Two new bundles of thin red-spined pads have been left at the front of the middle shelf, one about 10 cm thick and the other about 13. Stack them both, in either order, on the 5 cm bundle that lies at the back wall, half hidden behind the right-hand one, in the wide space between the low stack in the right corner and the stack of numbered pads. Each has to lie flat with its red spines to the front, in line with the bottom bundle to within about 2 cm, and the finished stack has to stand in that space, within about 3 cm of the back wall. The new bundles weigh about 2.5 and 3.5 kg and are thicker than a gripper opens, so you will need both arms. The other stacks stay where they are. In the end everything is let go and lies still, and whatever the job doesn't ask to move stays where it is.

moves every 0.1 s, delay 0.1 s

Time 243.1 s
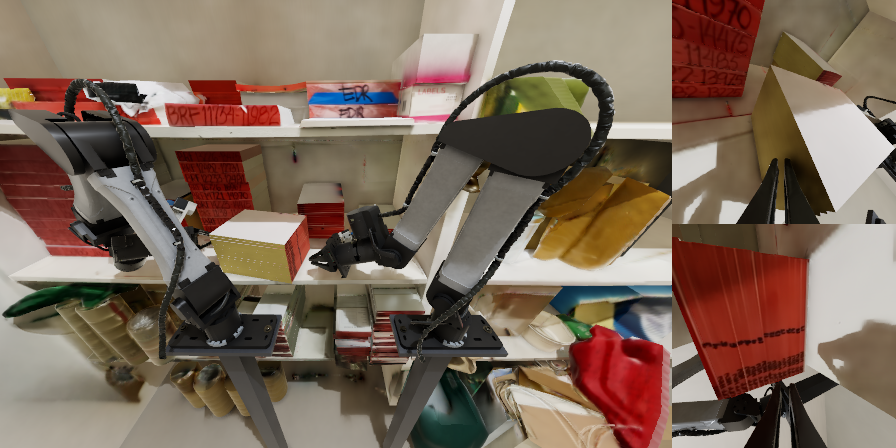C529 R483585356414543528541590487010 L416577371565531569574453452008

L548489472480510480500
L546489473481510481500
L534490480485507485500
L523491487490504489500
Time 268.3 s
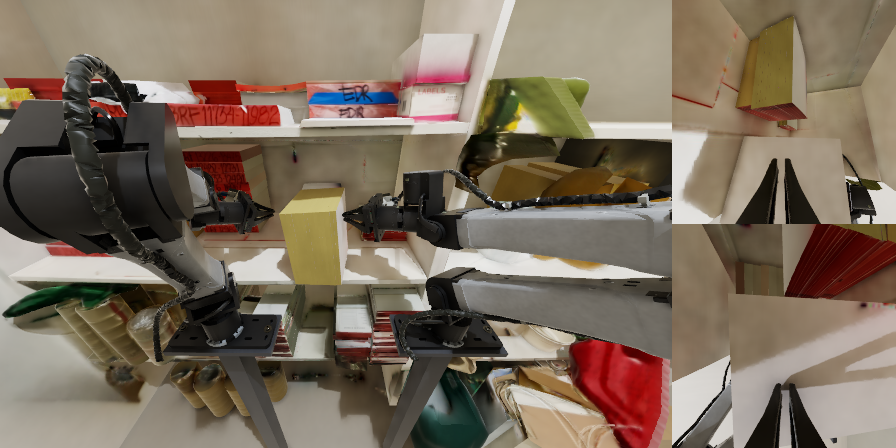C529 R505555364415521548523597497010 L453562384567531567539408504009

R500500500500500500500 L500500500500500500500
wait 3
R502502501499502500500 L505502500494501495500
R503503501498503499500 L509503499488502489500
R505504500496505499500 L513505499482502485500
R506505501496506499500 L515504499479502482500
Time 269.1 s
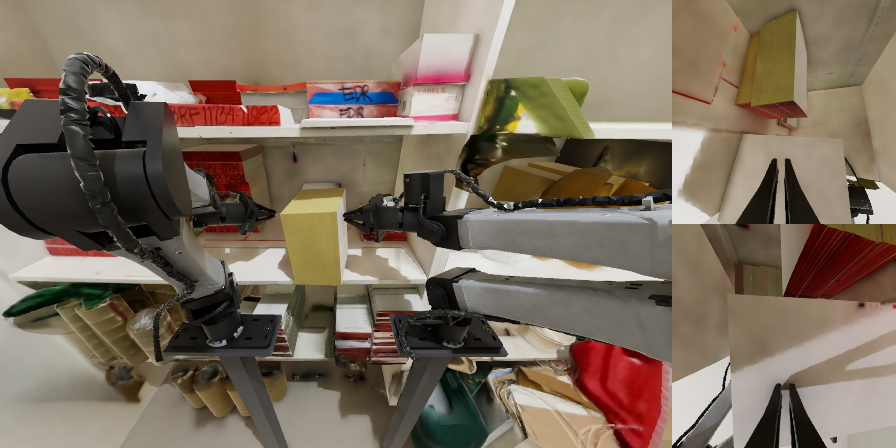C529 R506555364416523549523597495010 L455564383569533564535407510009

R507506501496506500500 L516501499479503481500
R506506501496506500500 L516500498478503480500
R507506501496506500500 L516500498476503480500
R507507501496506500500 L517500497476502480500
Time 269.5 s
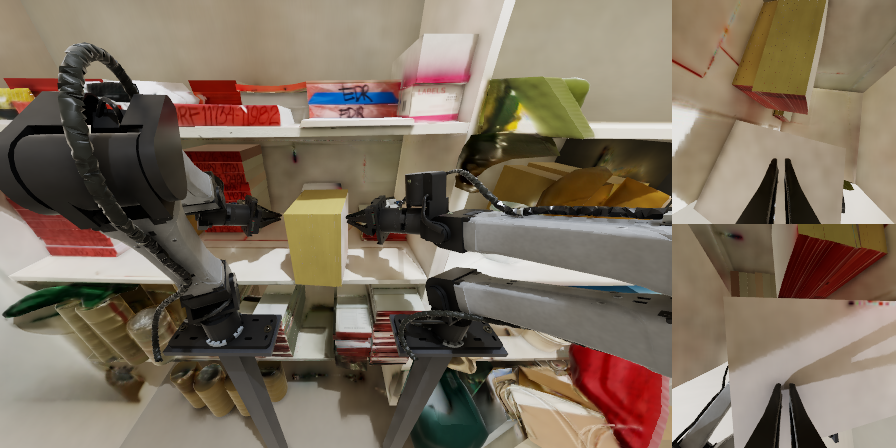C529 R508557364418525552524597490010 L459566383576534556521406528009

R509506498497507500500 L517500497475502480500
R512504496498509499500 L517500496474502480500
R510510489495507499500 L516499497474502481500
R509519487491506498500 L516499497474502482500
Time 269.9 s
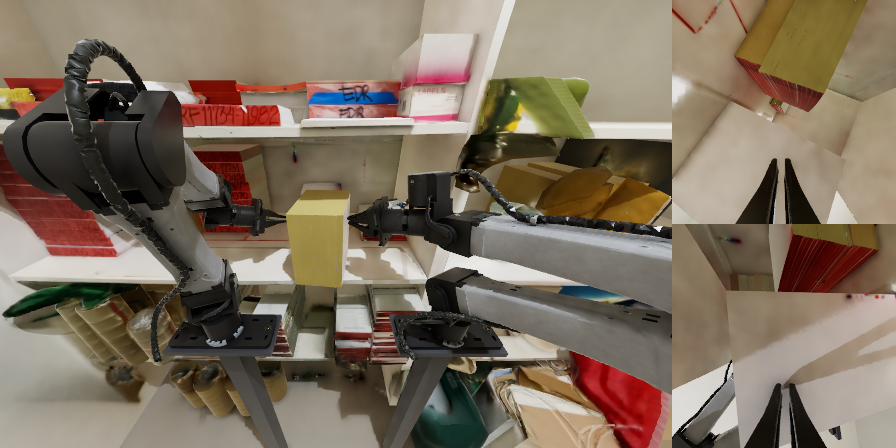C529 R508554359417522551521597491010 L464567383582534547508413548009

R510525495489507497500 L512498497480502486500
R511533498486508495500 L511498497481501487500
R511532499487508495500 L510498497483501488500
R510528497489507496500 L510498497483501488500
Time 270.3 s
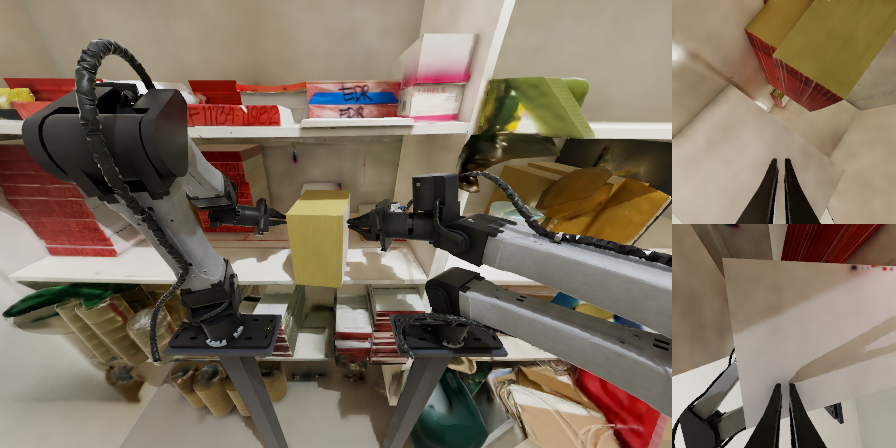C529 R508556354415525547520597485010 L467568382585533540501421561009

R510527499490508496500 L509498497484501489500
R510526501491508496500 L508497498485501490500
R510525503491508495500 L509497497485501490500
R510524504492508495500 L509497497484501490500
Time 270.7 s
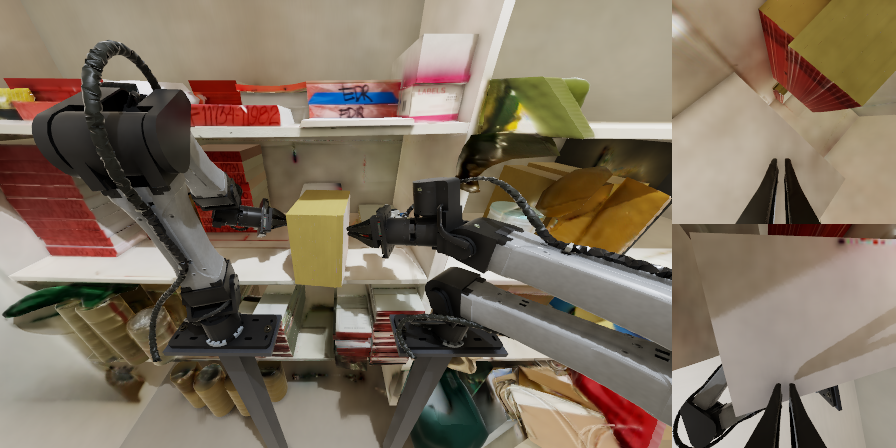C529 R508558350414527543520596480010 L469569382587532536498428569009

R510523503493508495500 L509498497484501490500
R509521504494508496500 L507498498486501490500
R510521507495508495500 L505497498489501492500
R510521511495509495500 L504496498491501493500
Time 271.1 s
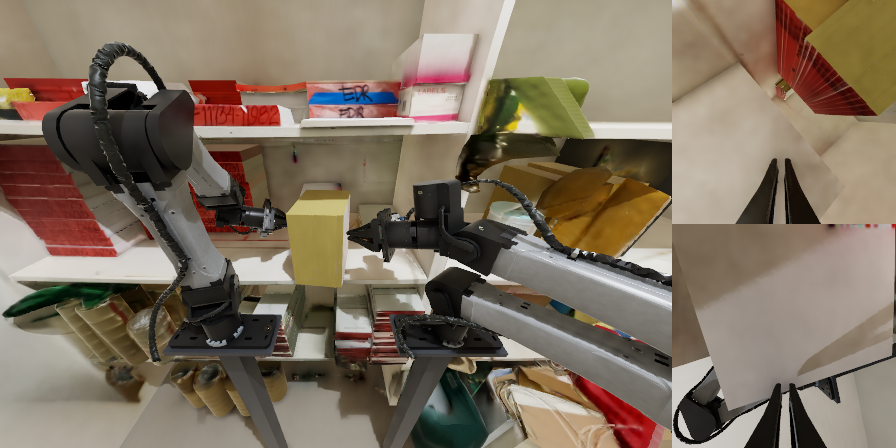C529 R507559348413529541520595477010 L470569382589531533495435576009

R510519512496510495500 L504495498493501494500
R510518512497510495500 L503496498494501495500
R510518512497510495500 L503497498494501495500
R509515511498508496500 L502497499495500496500
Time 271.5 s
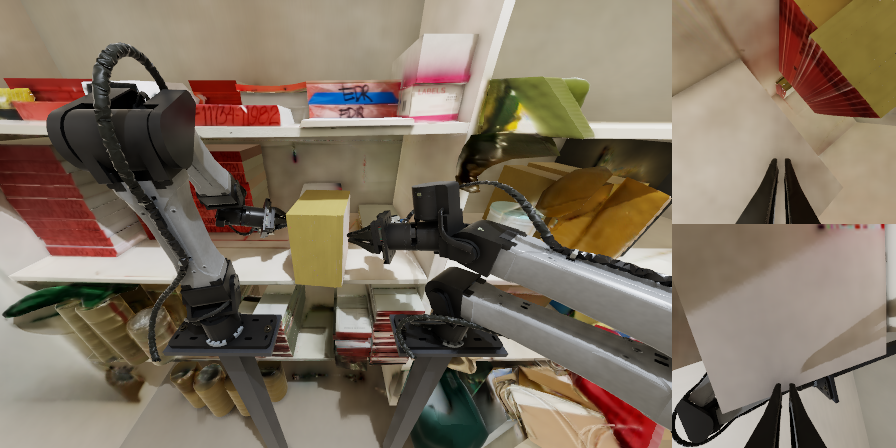C529 R508563349416532543522594473010 L471569382590530531494438578009

R507508508499506497500 L502498499497500497500
R505503506500504499500 L501498499
R502500503
hold
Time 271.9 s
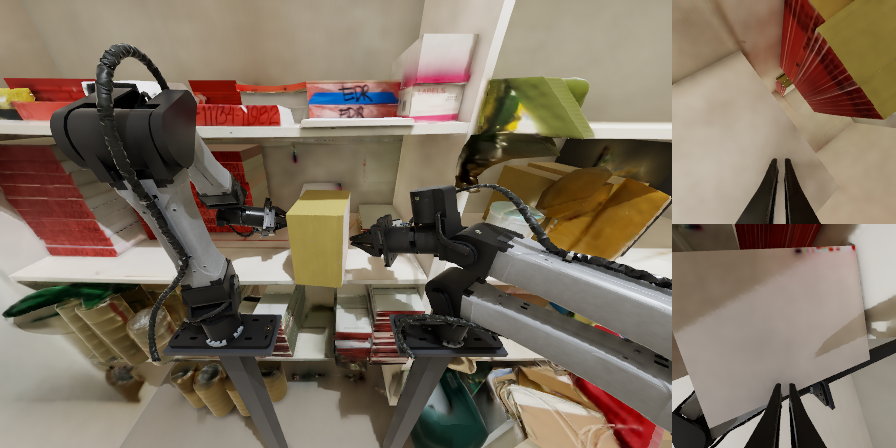C529 R510564351418534546523593472010 L471568382591529531492440579009

hold
hold
hold
R494499501501498501500 L508501498503505501500
R489499502501497502500 L517501497506510501500
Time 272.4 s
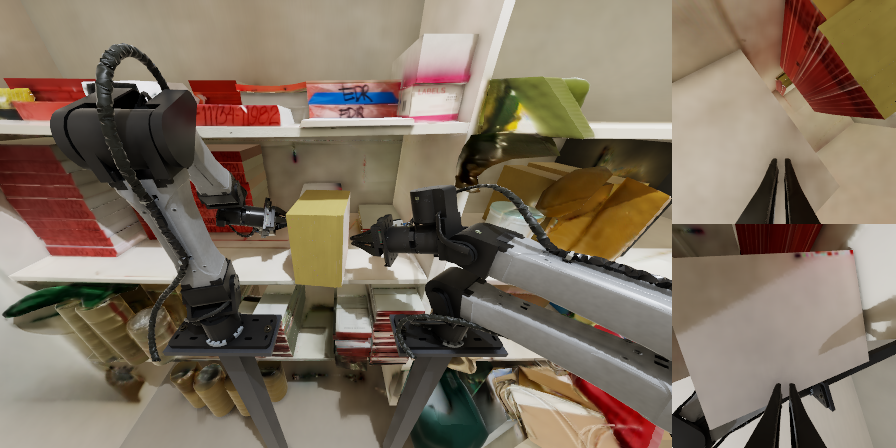C529 R510564351418534547523593472010 L473568381591528529494440579009

R484493498503493504500 L521498492504511498500
R481486492504490507500 L520496489501509495500
R482478488506488509500 L515494486499507493500
R483477486505487509500 L518492482498509491500
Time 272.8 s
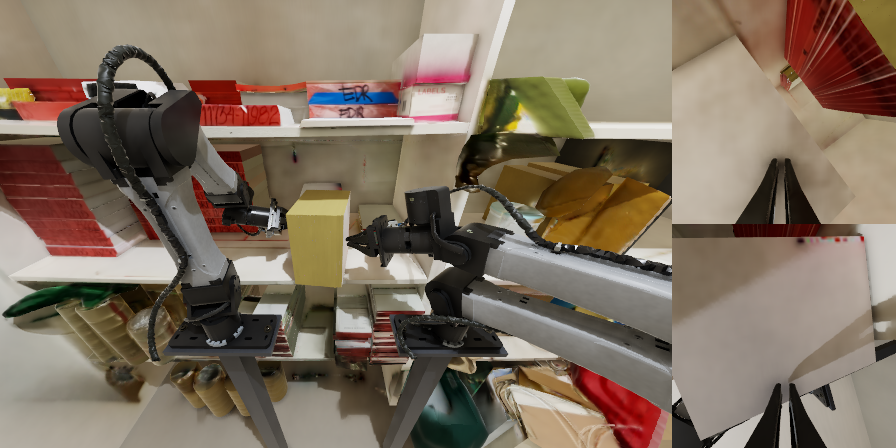C529 R507564351416533543522594473010 L475568380593528524498439579009

R484478486504487509500 L519492481500510491500
R482476485504487510500 L521491480503511491500
R481475485503488511500 L522491480506512492500
R479474485503488512500 L523491480508513492500
